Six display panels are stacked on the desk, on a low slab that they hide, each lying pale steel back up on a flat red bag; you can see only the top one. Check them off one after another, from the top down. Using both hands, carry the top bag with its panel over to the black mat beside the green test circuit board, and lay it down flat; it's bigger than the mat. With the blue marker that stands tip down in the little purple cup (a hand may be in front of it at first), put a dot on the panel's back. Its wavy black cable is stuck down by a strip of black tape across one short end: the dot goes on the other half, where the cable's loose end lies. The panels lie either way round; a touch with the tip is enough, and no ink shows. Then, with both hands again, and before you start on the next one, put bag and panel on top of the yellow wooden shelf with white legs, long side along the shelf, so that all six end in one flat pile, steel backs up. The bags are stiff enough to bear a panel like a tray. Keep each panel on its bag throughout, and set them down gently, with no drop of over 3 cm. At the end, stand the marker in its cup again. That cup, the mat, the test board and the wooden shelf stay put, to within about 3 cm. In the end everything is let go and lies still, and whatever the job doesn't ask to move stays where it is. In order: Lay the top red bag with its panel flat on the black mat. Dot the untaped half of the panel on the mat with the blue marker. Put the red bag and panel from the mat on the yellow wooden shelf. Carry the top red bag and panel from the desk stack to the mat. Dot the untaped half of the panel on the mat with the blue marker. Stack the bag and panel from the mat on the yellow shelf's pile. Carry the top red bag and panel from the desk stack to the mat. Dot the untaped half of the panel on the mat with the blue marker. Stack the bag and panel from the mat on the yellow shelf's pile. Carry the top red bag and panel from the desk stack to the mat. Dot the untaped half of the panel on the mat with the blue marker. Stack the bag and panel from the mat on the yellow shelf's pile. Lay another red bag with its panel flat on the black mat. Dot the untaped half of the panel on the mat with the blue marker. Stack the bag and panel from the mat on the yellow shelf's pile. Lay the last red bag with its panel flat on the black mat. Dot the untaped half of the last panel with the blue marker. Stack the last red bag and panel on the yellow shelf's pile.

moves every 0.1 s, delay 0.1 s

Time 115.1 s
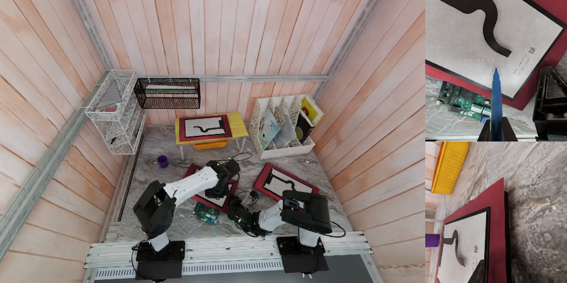C551 R527720337474547585557578474026 L507699328501600505600499505011

L502508498
L501507498
L501507498
L501507498
L501507498
L501507498
L501507498
L501507498
L501507498
L501507498
L501507498
L501507498
L501507498
L500497500499502500507
L500487503
L495473506500505500500
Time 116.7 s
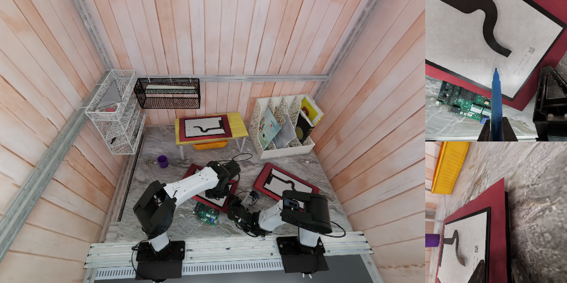C551 R527720337474547585557578474026 L507699328500600506600499505011

L491461509500508499500
L488462508500508500500
L476469511499507500500
L466475512499506500500
L460477516500505499500
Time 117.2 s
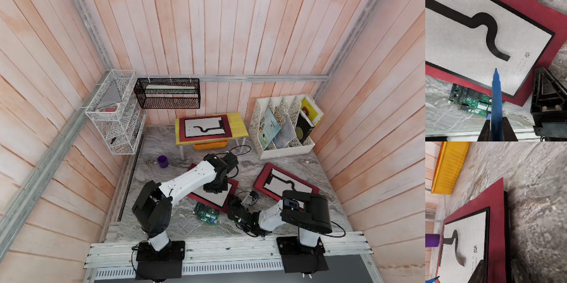C551 R527720337474547585557578474026 L502692333501600505600499501011

L459479518501505498500
L460482518501506498500
L462487516500506499500
L463488516500506498500
L463488517501507498500
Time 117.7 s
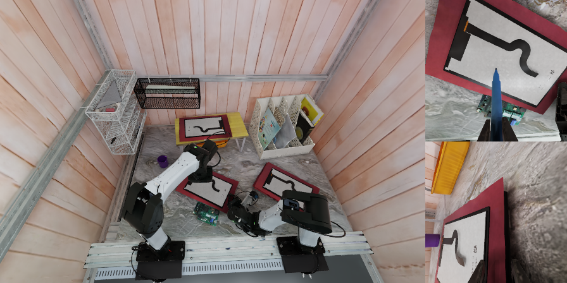C551 R527720337474547585557578474026 L485689343503600507600497502011

L464487516502507498500
L465487518502507497500
L466486519503507497500
L466485522503506496500
L467484525504506496500
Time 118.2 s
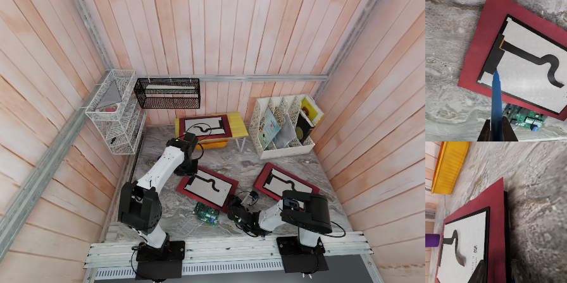C551 R527720337474547585557578474026 L470688349504600507600496501011

L467485527504506497500
L467488526503506497500
L478490518502506498500
L477490518502506498500
L475489520502506497500
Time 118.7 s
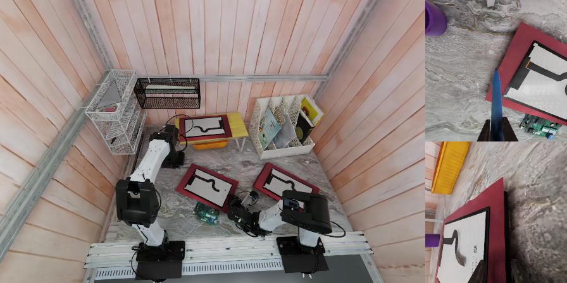C551 R527720337474547585557578474026 L457686358506599510600494500011

L467488525502504497500
L474490518502503498500
L476490516502504498500
L475490517501504497500
L468488524502503497500
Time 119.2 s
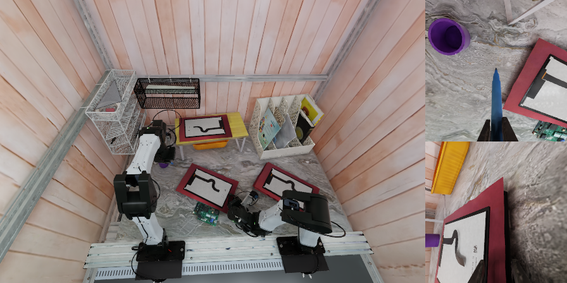C551 R527720337474547585557578474026 L445685366508599512600492499011

L474490517502502498500
L476493514501502498500
L475495514500502498500
L479495514500502498500
L479501511500501498500
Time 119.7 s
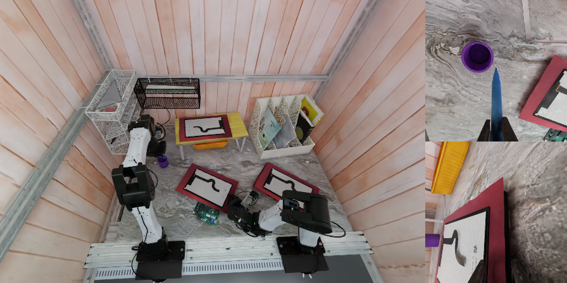C551 R527720337474547585557578474026 L433685374508599514600491502011

L484504508499501498500
L490511508
L495518508
L500522507
L502525508
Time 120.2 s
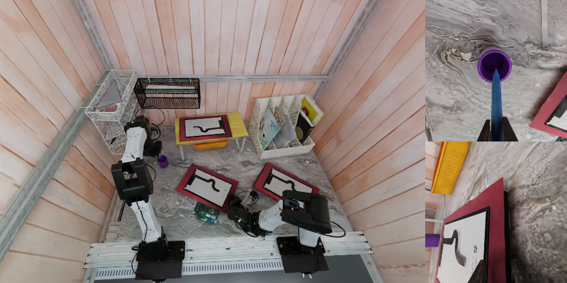C551 R527720337474547585557578474026 L429692375509599511600491504011

L503524511502502498500
L503523513502502498500
L503520513503502499500
L503518513503502499500
L503510510503502499500
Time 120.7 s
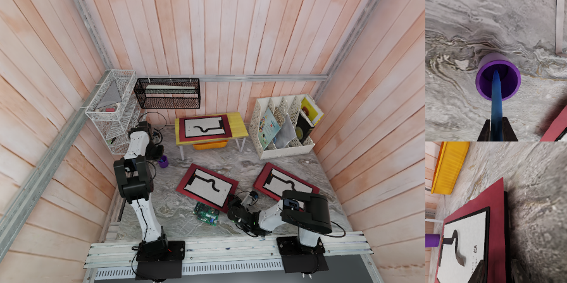C551 R527720337474547585557578474026 L428702378509599511599491503011

L503504508502502499500
L503500505
L503499503
L504499502500502498525
L504499502500502498525
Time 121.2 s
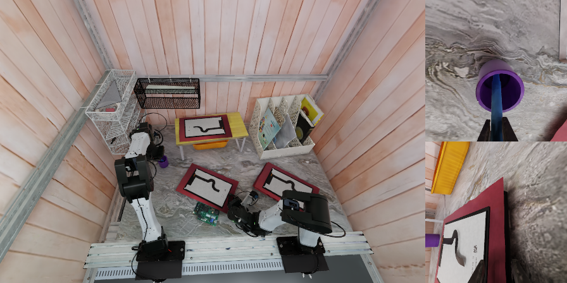C551 R527720337474547585557578474026 L428704379509599513600491503021

L504499502500501499514
L503497502
L501496502
L500496502
L498487500501501499500
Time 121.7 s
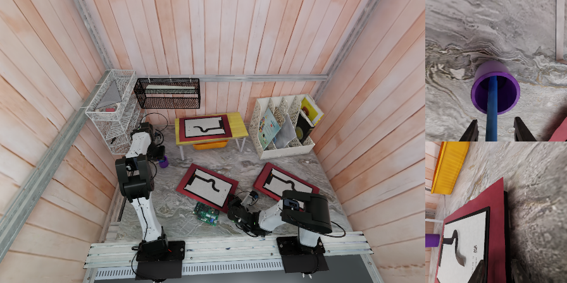C551 R527720337474547585557578474026 L429704380510599513599490502035

L498479499
L508471494502502493500
L518467489503503486500
L527474482504503480500
L531476480507502477500
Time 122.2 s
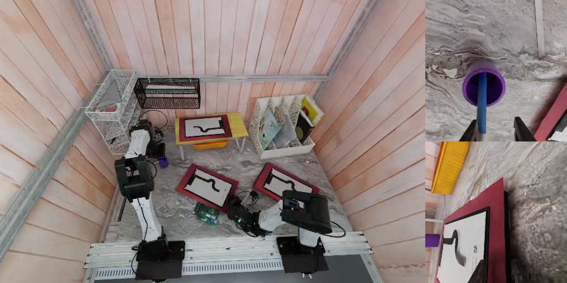C551 R527720337474547585557578474026 L434698379521597513598479499035

L533480479510502475495
L534484482511502475495
L534486487512502474494
L534486490514503474494
L531492490514503475494
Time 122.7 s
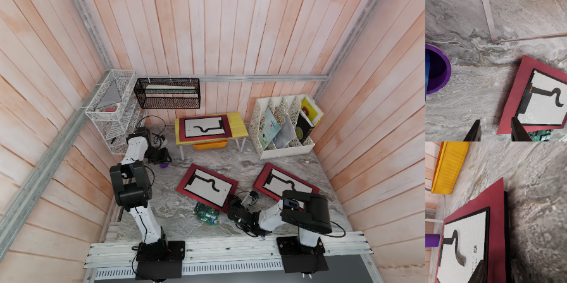C551 R527720337474547585557578474026 L447696370549585518587451495026

L528498490514502476500
L523509493514502478500
L519517496514501479500
L516520499515501480500
L515523501515501481500
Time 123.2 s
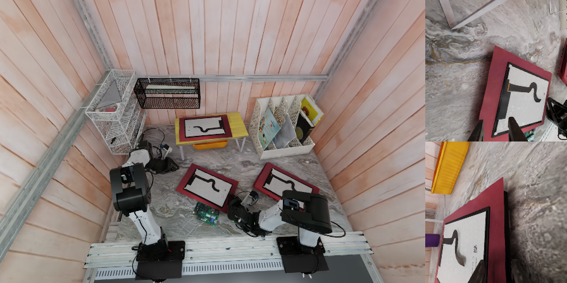C551 R527720337474547585557578474026 L457705364570567523571430488024

L513526501513501483500
L511527501511501485500
L506518502510501489500
L503513504510500492500
L501511503509500494500
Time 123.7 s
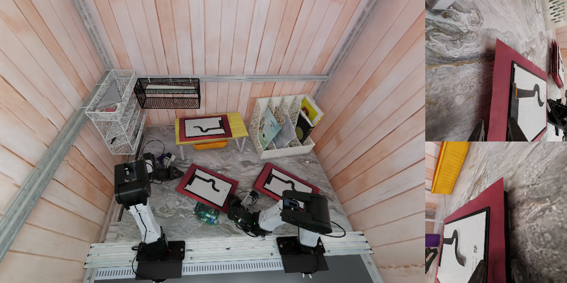C551 R527720337474547585557578474026 L461716363580554527559421481024

L501510501507500495500
L500506499505500497500
L499501499504499497500
R500501499 L502499496502499497500
L505500494500498497500
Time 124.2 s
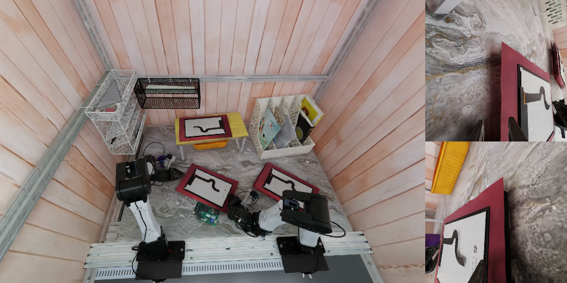C551 R527720337474547584557578474026 L462719364581551530557421477024

L507501492498498497500
L507499493498498497500
L508499494500499499500
R499502499 L510499493501500500500
R499502499 L511500492502501501500
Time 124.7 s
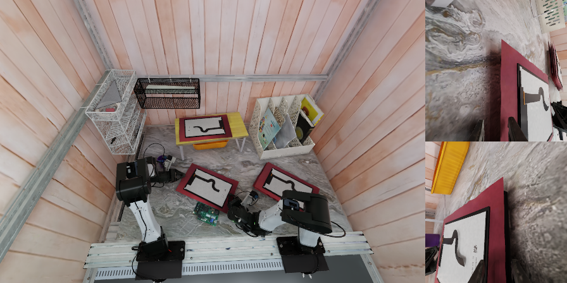C551 R527720337474547584557578474026 L464720363582548530555420478023

R499502499 L507500493
L503500495
L501500495
L501500495
L501500495
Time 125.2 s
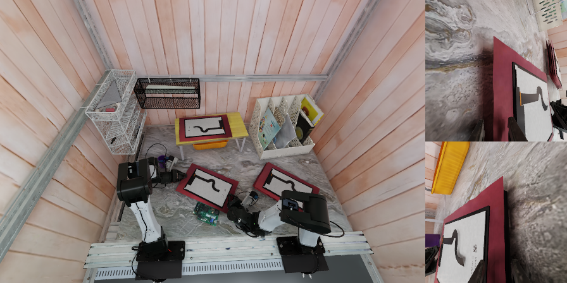C551 R527720337475547585557578474026 L465720363583547530554420476023

R500501499500499500495 L501500495500499502495
R500501499500499500495 L500500496500499502495
R500500499500499500494 L499499499500499501494
R500499500500499500494 L499499500500499500494
R501499500500500500494 L499499501500499500494
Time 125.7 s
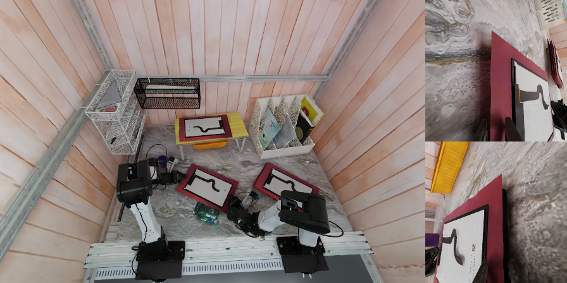C551 R527720336474547585557578474018 L466720362582548531556420477016

R501499500500500500494 L498500501500499500494
R501499500500500500494 L498500501500500500495
R501499500500500500494 L499499501500500500495
R501499500500500500494 L500499500500500500507
R500499500500500500507
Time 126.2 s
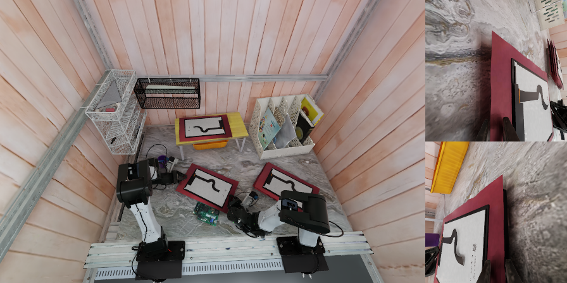C551 R527720336474547585557578474014 L466720362582548531556420477013

hold
hold
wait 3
R499488500 L500490501
R498476500501500501500 L500480502502500501500
R495465500500495498500 L499467502499498500500
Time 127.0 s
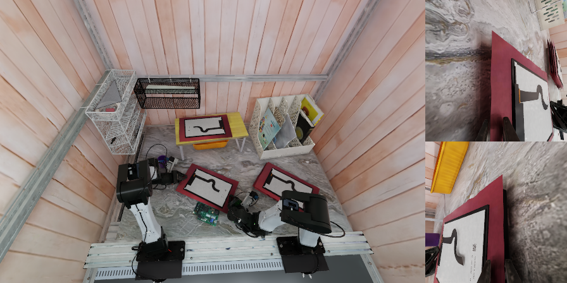C551 R527718336474548584557578474014 L466718361582549530556420478013

R490460500500490495500 L498457504497496499500
R489457510500485495500 L494454506496491499500
R488457519499482495500 L492455507496488499500
R487458525500479497500 L489458507496485499500
R484458528500478498500 L488460508497484498500
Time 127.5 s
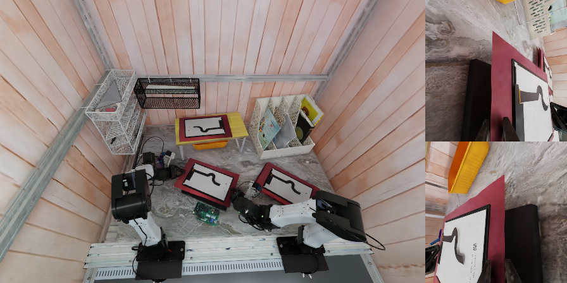C551 R527702342466548581559578479014 L464701362578550537558420485013

R483459528501478498500 L488462508498484498500
R482458528502477499500 L489464508498484498500
R483457528502477499500 L490463508499484498500
R483455528503477500500 L490463508499484498500
R482451530503477500500 L490461509500483498500
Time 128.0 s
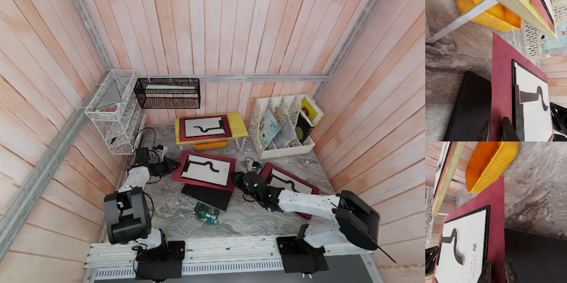C551 R526688356452549572562577489014 L460687363569552551561421498013

R482449531504477501500 L490458511501483499500
R483449536504479502500 L491458515502484499500
R483452541505480503500 L491458521502484500500
R485460542504483503500 L493466527502487501500
R488466541504486503500 L496471530503489501500
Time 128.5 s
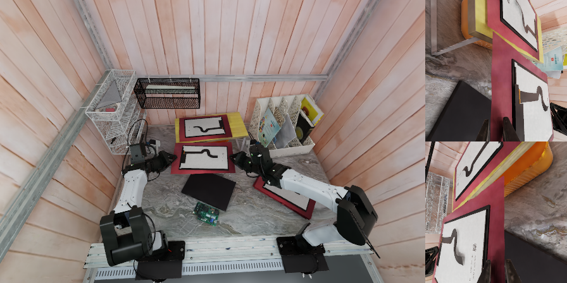C551 R523673372439550562564577500014 L458673366558551563559420510013

R489473534504489503500 L497478527503492501500
R492481535504492502500 L499486533503495501500
R494485540504494502500 L501491541504498501500
R496487544504496502500 L502492545505499501500
R496488547505496502500 L503493550506500501500
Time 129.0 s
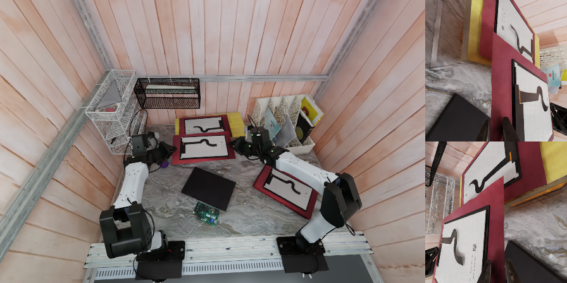C551 R522670386435551556564577503014 L457669376554553566558421516013

R498488548506497502500 L504493552507500501500
R499489549507498503500 L505493555508501502500
R499491550507499503500 L506495555508502502500
R499491550506499503500 L505495555508502502500
R498490543506499502500 L505494548508502501500
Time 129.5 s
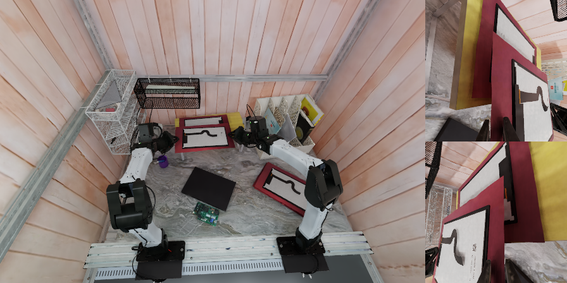C551 R523672403435551556563577503014 L458671393553553566559421517013

R499490543506499502500 L506495548508502501500
R500491545506499502500 L507496549507502501500
R500491537506499502500 L506495541507502501500
R500494535505499502500 L507498539506502501500
R501495535504499502500 L507499538506502501500
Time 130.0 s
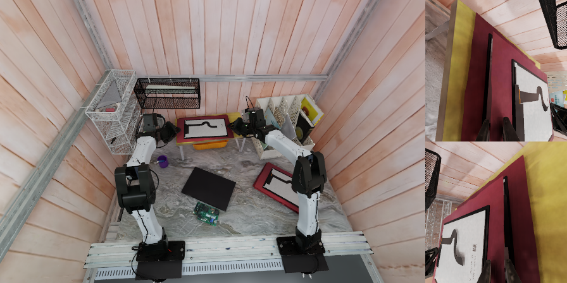C551 R524672417435550557563577503014 L458671407553552567559421515013

R501498538504499502500 L506501540506502501500
R501505533503499502500 L507507536505502501500
R501510521 L507513524504502501500
R501511514 L506514517504503501500
R499504510504500501514 L505507513506503501514
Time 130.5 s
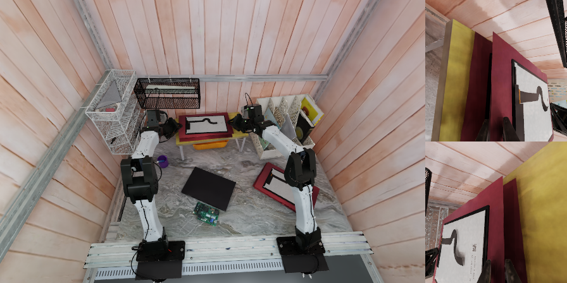C551 R524676426435551557563578502014 L459675416553553567559421516013

R499499510505500501512 L504502513507503501513
R499498509505500502507 L504501512507502501507
R500498510505500502500 L504502511506502501500
R500498510505500502500 L504502511506502501500
R500496510505500502500 L504503510505503500500
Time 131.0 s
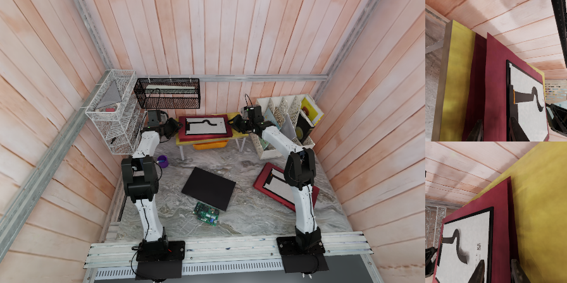C551 R524677426435551556563578502026 L459675417552552568560421514026

R504496509505499502500 L498503508505503500500
R510496507504497502500 L492501504504504500500
R516496506503498501500 L485496501504503500500
R520497505 L480493499503502499500
R518493496 L479487492
